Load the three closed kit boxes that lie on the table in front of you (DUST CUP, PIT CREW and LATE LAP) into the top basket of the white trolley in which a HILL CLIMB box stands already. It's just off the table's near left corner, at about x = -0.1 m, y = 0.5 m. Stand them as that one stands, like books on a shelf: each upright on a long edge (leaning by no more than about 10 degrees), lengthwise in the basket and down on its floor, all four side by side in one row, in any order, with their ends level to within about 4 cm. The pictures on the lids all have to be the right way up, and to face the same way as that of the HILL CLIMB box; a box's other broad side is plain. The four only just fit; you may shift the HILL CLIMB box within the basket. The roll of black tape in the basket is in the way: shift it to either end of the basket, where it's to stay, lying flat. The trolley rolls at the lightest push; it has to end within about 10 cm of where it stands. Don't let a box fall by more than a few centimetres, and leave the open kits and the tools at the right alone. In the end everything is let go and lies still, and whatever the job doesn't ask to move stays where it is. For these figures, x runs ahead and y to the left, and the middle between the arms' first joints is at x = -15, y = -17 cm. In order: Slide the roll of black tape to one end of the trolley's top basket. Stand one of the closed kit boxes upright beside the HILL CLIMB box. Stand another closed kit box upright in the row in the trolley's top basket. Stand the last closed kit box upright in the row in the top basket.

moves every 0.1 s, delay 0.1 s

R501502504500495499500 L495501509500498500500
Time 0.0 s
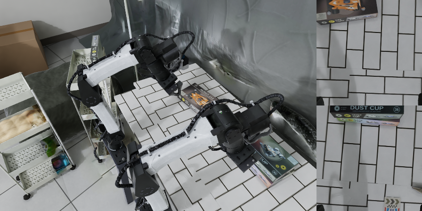C546 R567660348538589524553501415094 L518658425540589524551500414094

R503505508500491498500 L490502517500495501500
R508511520500480495500 L476504537499490502500
R512515531500470492500 L464506551499487502500
R518518542501462488493 L451509558498486503500
R522520551502457485493 L444508557498488502500
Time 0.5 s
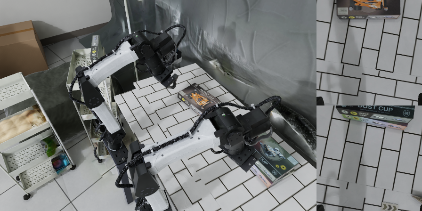C546 R568665351535589529566498425093 L510660440533590529565501424094

R525522556502455483486 L440507550498490501495
R527521559503455482490 L437507545497490500495
R527520560504457481484 L435509538497490500494
R526519561505459481489 L433510535497490499500
R523519561506461481483 L432514530496489499495
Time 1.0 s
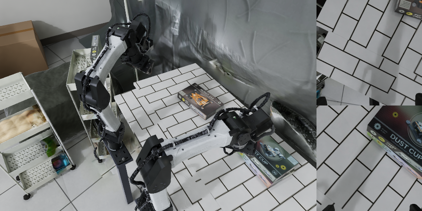C546 R575676368529585543592489461074 L485663462522592533583501444088

R522519561506463481488 L431517529496488499500
R520519561507465482483 L430518526496488498495
R518520561507466482489 L428517525497487497500
R516520562507467483484 L427515524498488497495
R516519562508468483489 L427512524500489496500
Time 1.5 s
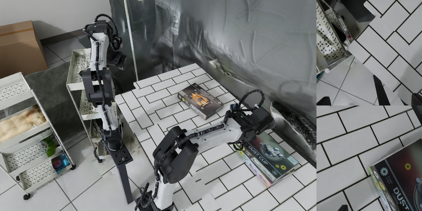C546 R583689390520579558596472505045 L448670475511594533596498472080

R516515563509470482483 L426507525502491496495
R517509564510471481488 L424503527504491497500
R516506565511472481484 L424503529504492497500
R514507566511472482489 L425505531503492496500
R512510565510473483487 L433510537503490495500
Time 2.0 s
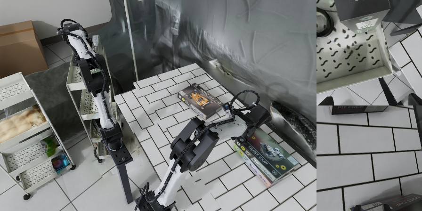C546 R588701411511574567584457534019 L414676485507594533600495494075

R509513564510474484492 L441514541502487494500
R507514564510475485494 L463520540500487493500
R505514563510476485500 L478522538499486492500
R504514561510478486496 L495523526497490492500
R502514558509479487500 L503521519497493493500
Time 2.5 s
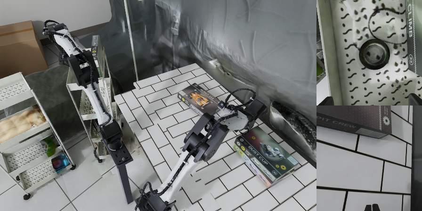C546 R593711433503568574563442551001 L392684501504594534599492510075

R500510546508482490500 L508516512497496494500
R499506536507485492500 L508511511498498496500
R496502521505490496500 L506507508499499497500
R495498513504493498500 L504504506
R493498508503495500500 L503501505
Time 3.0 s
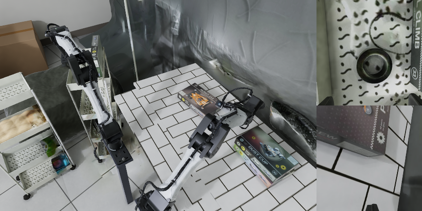C546 R595716446499563578548432556000 L393689504507595531598487515075

R493498508502495501500 L503501504
R494499508502496501500 L503501504
R494499508502496501500 L503502504
R493501507501496502500 L503502504
R493502506501496502500 L503502504
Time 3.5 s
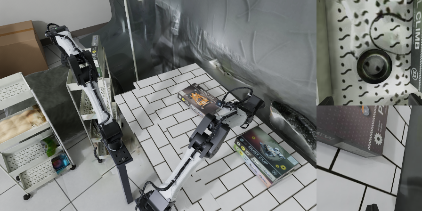C546 R595715446499562578546431556000 L393689504507595531598487515075

R493502506501496502500 L503502504
R492503506501496502500 L503502504
R492504506501496502500 L504501503
R492504506501496502500 L504501502
R492504505501496502500 L504500500
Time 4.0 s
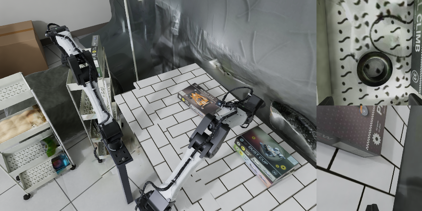C546 R595715446499562578546431556000 L393690505507595531598487515075

R492504506501497503500 L503500500
R492504506501497503500 L502500500
R492504506501497503500 L503500500
R492504505501497503500 L503500499
R492504506501497503500 L503500499
R493504505501497502500 L503500499
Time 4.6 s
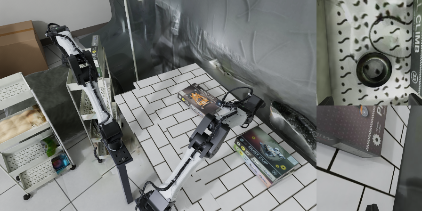C546 R595715447498562579546431556000 L393690506507595532598487515075

R493504505500497502500 L503500499
R494504504500497502500 L503500499
R494504504500498502500 L503500499
R494503504500498502500 L503500499
R495503504500498502500 L503500499
R495503504501498502500 L503500499
R495503504501498502500 L502500499
R495503504500498502500 L502500499
R495503504 L502500499
R495503504 L502501498
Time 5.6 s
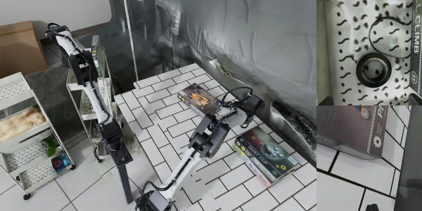C546 R595715447498562579546431556000 L393689506507594532598487515075

R495503504 L503501498
R495503504 L502501498
R495503503 L502501498
R495501502 L502501498
R496501502 L502501498
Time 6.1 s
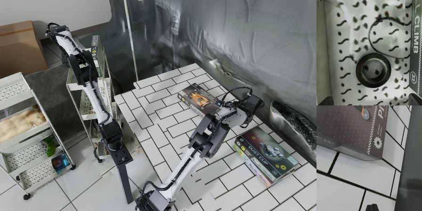C546 R594715447497562579545431556000 L393689506508594532598487515075

R496501501 L502501499
R496502501 L502501499
R496502500 L502501499
R496503500 L502501499
R496502500 L502501499
R496502500 L502501499
R496502500 L503506499498500500500
R496503500 L504511500497501500500
R496503500 L505521501494501500500
R497502500 L505530502492501501500
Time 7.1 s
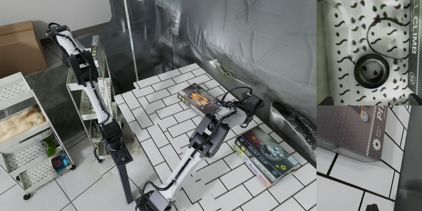C546 R594715448497561579545430556000 L394689506508594532598487514075

R497503500 L504538502491501502500
R497502500 L501540502491500503500
R498502500 L497535502494499504500
R498502500 L494530503496499504500
R498502500 L492524502497499504500
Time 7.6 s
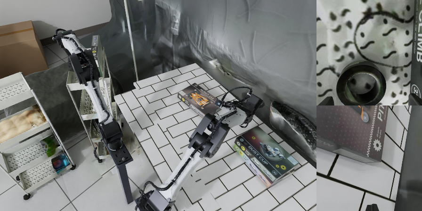C546 R594715448496561579545431556000 L398700508511596525598486513075

R498502500 L492520502498499504500
R498502500 L494516500498499504495
R498502500 L495513497497499504495
R498501500 L495510497497499504492
L495508497497499503492
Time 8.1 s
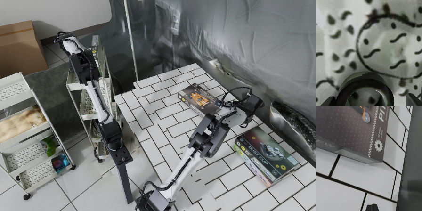C546 R594715448496562579546431556000 L397704510510596525598486513070

L495508496497499503492
L495508496497499503492
L495508496497499503492
L495508496497499503492
L495508496497499503492
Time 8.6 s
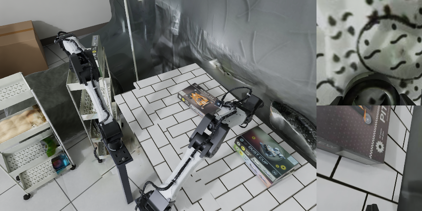C546 R593716448495562578546432557000 L397704510510596525598487513056

L495508496497499503495
L496508496498499503495
L496502495498499502506
L496497493498500502500
L497486490497500502500
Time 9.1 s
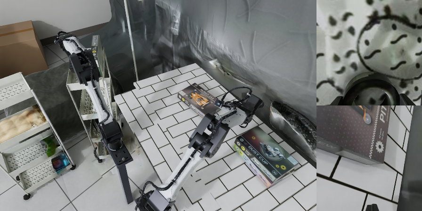C546 R593716448495562578546432557000 L397704510509596525598487513055

L497475487497500502500
L498471474493500504500
L500472463490500504500
L504481445484501505500
L505481433481502507500
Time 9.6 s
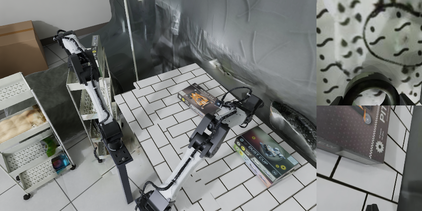C546 R593716448495562578546432557000 L396702506506598518598492515055

L506484434482502507500
L503486442485502506500
L500496459489502504500
L499504471492502502500
L498506478494501501500
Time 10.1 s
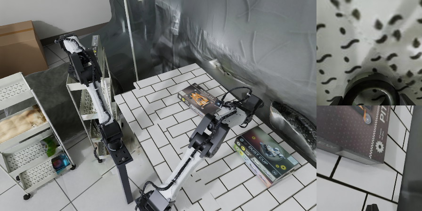C546 R593716448495562578546432557000 L399703490501600500599499514055

L498511480494501500500
L498512480493501499500
L498513480493501499500
L498513480492500499514
L498513481492500498511
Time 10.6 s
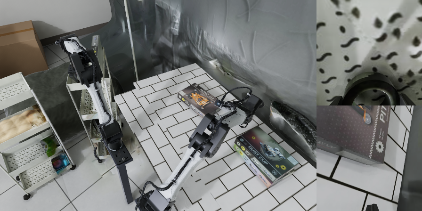C546 R593716448495562578546432557000 L399704489499600501599500514058

L497508484493500499507
L496501489496500499500
L496499489497500499500
L496499489497500499500
L496499489497500499500
L496499489497500500500
L496499489497500499500
L496499489497500499500
L496499489497500499500
L496499489497500500500
L496499489497500500500
L496499490497500499500
L496499490497500499500
L496499490497500500500
L497499490
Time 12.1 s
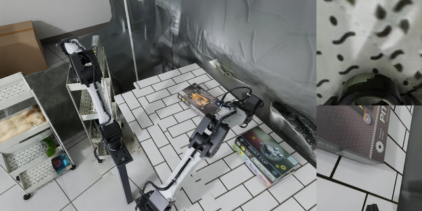C546 R593716448495562578546432557000 L399707487500600497599500514067

L497499490
L497499490
L497499490497500499500
L497499490
L497499490
L497499490
L497499490
L498499491
L501499494
L504499498
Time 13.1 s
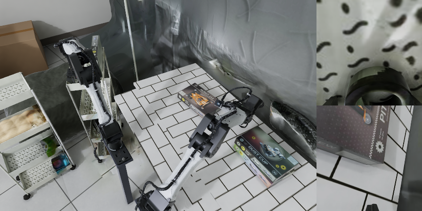C546 R593716448495562578546432557000 L397707485500600495599500515067

L504499500
L503499500
L503499500
L503499501
L503499501
L503499501
L503499501
L503499501
L503499501
L503491501502501501500
R500500500500501502500 L502484501503501502500
R499500500500502504500 L501466501506501504500
R499500499500503506500 L500448501510501507500
R498501499500504508500 L500430502516501509500
R498501499500505510500 L502417501520502511500
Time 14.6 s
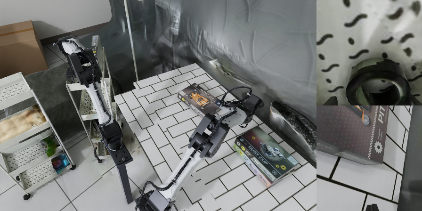C546 R593715448495561579548432556000 L397703484499600496599501514067

R498502498500506511500 L521416498526507509500
R498502498500506511500 L539421495530512507500
R498502497500506511500 L567441496530522499495
R498502497499506511500 L585458506529531493495
R499503497499506511500 L598480520524538487492
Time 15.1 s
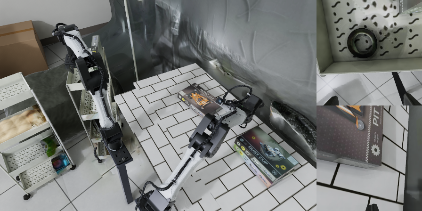C546 R592715448493560579557437553000 L407678478492598520600507504064

R499503496499506511500 L602493526519541484492
R498503496499506512500 L601503529516541482492
R499504495499506512500 L601506529516540482492
R498504495499506512500 L600507529517539482492
R498504495499506512500 L600508531518537482492
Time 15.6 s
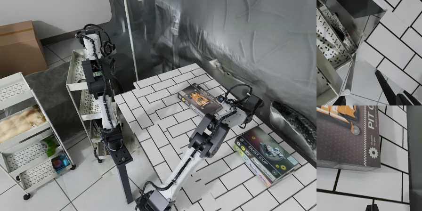C546 R592714449491559580566444549000 L444683483522594525590490457049

R498505495499506512500 L599511533520536481492
R498505495499506512500 L599515535520536480492
R498506495498506512500 L599519537521537479492
R497506495498506512500 L599518538522537477492
R498507494498507513500 L600516537524539475492
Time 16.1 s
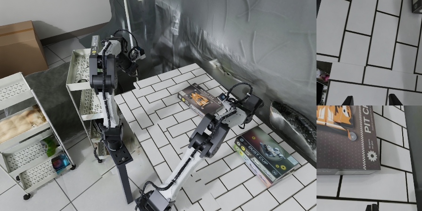C546 R591714449489558581574451545000 L478695491548586518559484421034

R498507494498507513500 L601514535525540473492
R498507493499507513500 L602513534525541471492
R497507493499506512500 L602507536526542469492
R497507494499506512500 L599501535525539468492
R498503497500505510500 L594499529522537468492
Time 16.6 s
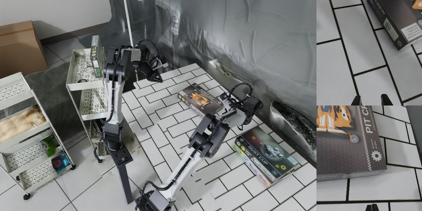C546 R589715448487558580583462541000 L512713502571570501514488402019

R495507500499504508500 L577500513515529474493
R491513502499502507500 L562502501509523479494
R488519504498500506500 L543501489504516484495
R485525506497499505500 L534501487501512488495
R483528507497498505500 L526500487499509490495
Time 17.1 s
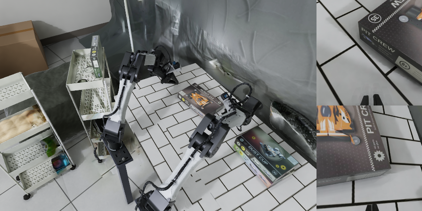C546 R588716449485558580587469539000 L533724507581558486485498401003

R484532506497498505500 L524499489499508491500
R489531503497499505500 L522495491500507491500
R493528500497499504500 L520491493500506491500
R496523499498500503500 L519486494501505491506
R497518499 L518484495501505490500
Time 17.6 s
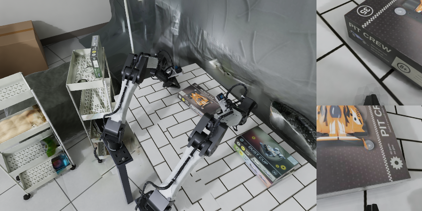C546 R584721451481560578587473542000 L535729504580557482481496402000

R497515499 L517484495501504490500
R497515499 L517484496501504491500
R497515499 L516484495501504491500
R497515499 L516485495501504491500
R497515499 L516485495500504491500
R497515499 L516484495501504491500
R497514499 L516484495501504491500
R498511500 L516484495501504491500
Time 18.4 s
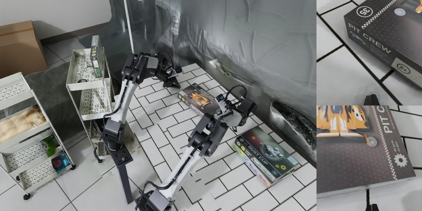C546 R584722451481560578587474542000 L536729504580557481480495402000

R499506501 L516485495500504491500
L516485495500504491500
L515486496501504492500
L513487497501503493500
L512487498501503493500
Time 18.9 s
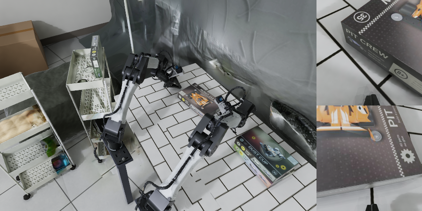C546 R583725450480560577587475542000 L537728503581556480479495402000

L511487499501503493500
L511487498501503493500
L512487498501503493500
L511487498501503493500
L511487498501503493500
L511487498501503493500
L511487498501503493500
L511487498501503493500
L510488499501502494500
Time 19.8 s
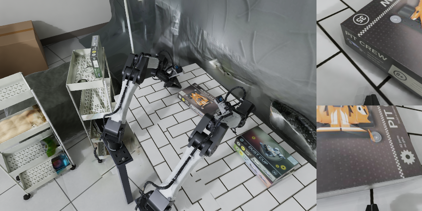C546 R583725451480560577587475542000 L537728503581555480479495402000

L508491501501502495500
L504495501
L502497502
hold
hold
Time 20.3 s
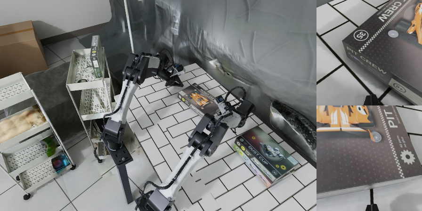C546 R583725451480560577587475542000 L540725503583551478476498403000

hold
L500502500
L500502500
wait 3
R496501501 L503503496499501501500
R493503503500499501500 L506505491
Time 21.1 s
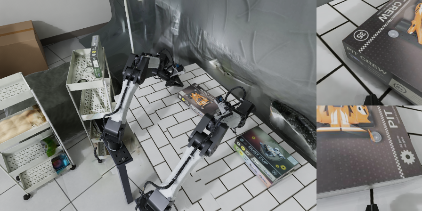C546 R583725451480560577587475542000 L540725503584550478476497403000

R486504507500497501500 L512507483497504501500
R481501512500495501500 L517510476496506502500
R477498514502493502500 L516509473493506501500
R475495515503492502500 L513506473492506500500
R477490514504493502500 L509501475491505500500
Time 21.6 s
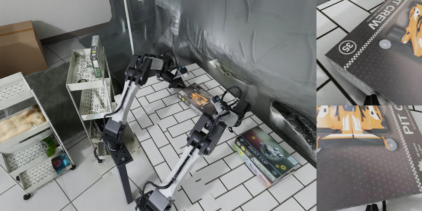C546 R579727453477560576586477545000 L544726499583550474472497404000

R475486515505492502500 L510499473491505500500
R475472514505493504500 L509486472490504500500
R475458513505494505500 L508473471490503500500
R473441511505496508500 L507458468488502501500
R473425510505497509500 L505444466487501502500
R469417501502500516500 L499437457480497507500
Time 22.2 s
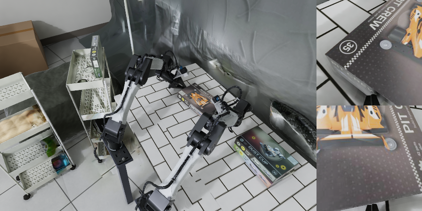C546 R578727452475561575588482544000 L544725499582550474473494404000

R466408494500503521500 L493436449474494511500
R463407485497507528500 L487446440466491517500
R463411479494510533500 L481460434459489523500
R462420474491512537500 L477473430454487527500
R459430471489514540500 L475480427452485530500
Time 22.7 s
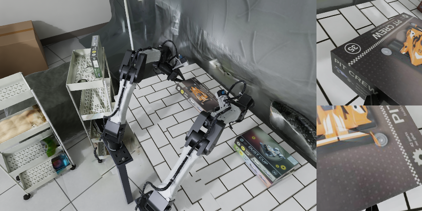C546 R574715445469564570595514529000 L540706490580552472487469406000

R458437469486515541500 L473481426452484531500
R456440468485516542500 L474478427453483531500
R454446467483516542500 L474478429454482531500
R453451466481517542500 L473480430454482531500
R453456465480517541500 L472483430455482531500
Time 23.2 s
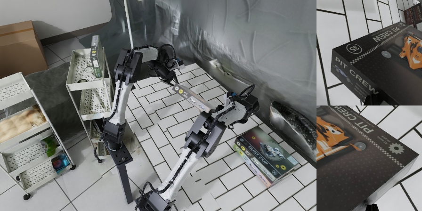C546 R569707432460565564583556495000 L530703475570560461523429433000

R452459465479517541500 L472485431456482531500
R454461467482515537500 L474486434461484528500
R456462469486512532500 L476487438466486524500
R458464472490509527500 L478488442472488519500
R459464475493507523500 L479490446476490516500
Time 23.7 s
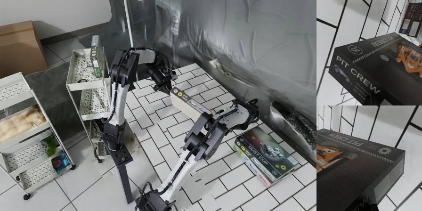C546 R561707419450566556552575458000 L521704459562561450556422474000

R463464482496505518500 L483490453481493513500
R466464489499503515500 L487490461485495510500
R470470496502501512500 L492496468488497507500
R472477499503499511500 L494502472489499505500
R474484502504499510500 L496508475490500504500
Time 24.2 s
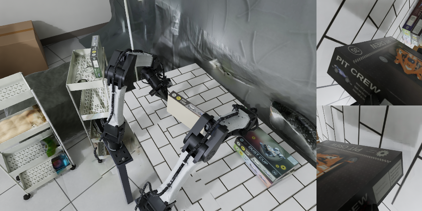C546 R558709411446565553539575447000 L517705452559561447567426490000

R476489505505498509500 L498512478491500503500
R477493506505498509500 L498515479491500503500
R479495507505498509500 L499518479490501503500
R480495508504498508500 L498516479490501503500
R480496508504498508500 L498514478490501503500
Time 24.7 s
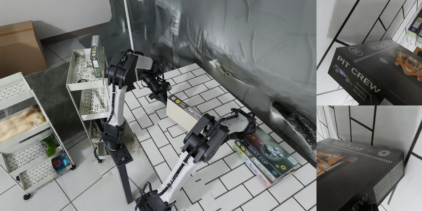C546 R556713410445565552537575445000 L516711451559562447568427491000

R481497507504498508500 L497508477490501503500
R481497506503498508500 L497504477490501503500
R484499503501498506500 L495502478490501504500
R487500501500499505500 L494502479491501504500
R491502497498499504500 L491503482493500505500
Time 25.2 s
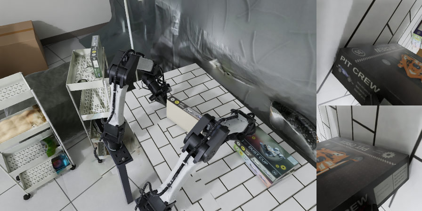C546 R556714411444563554536577447000 L516715452558563448569428489000

R495504494497499502500 L489504485494500505500
R500503489497499502500 L485503490494500505500
R505503485497499502500 L481503495494500505500
R507503483497499502500 L479502496494501505500
R507499483497498501500 L479501498494501505500
